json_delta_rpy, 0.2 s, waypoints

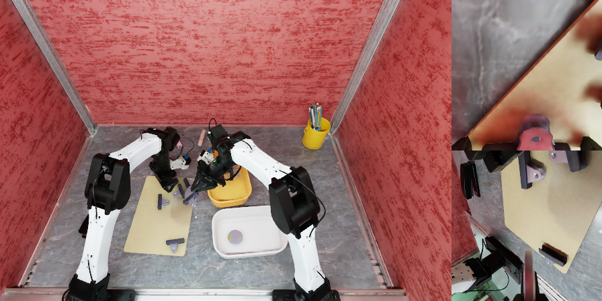R 312 35 154, -26 67 -69, 2 -71 -70, 7. L 419 178 19, -8 9 -99, -82 -58 1, 78. Camera -128 -62 888, 63 0 -77, 0 -100 0

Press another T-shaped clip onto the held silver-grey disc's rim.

{"right": {"grip": 0.00}, "left": {"position": {"x": 2.0, "y": -2.1, "z": 3.2}, "rotation": {"roll": -0.5, "pitch": -1.0, "yaw": -0.5}, "grip": 0.87}}
